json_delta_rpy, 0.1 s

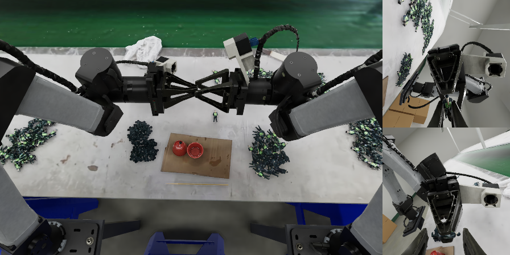R 309 -11 131, 2 100 2, 85 -1 -53, 45. L 308 7 127, 0 -100 -1, 35 0 94, 12. Camera 58 -4 548, 36 3 -93, 2 -100 -2

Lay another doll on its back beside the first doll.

{"left": {"grip": 0.05}}
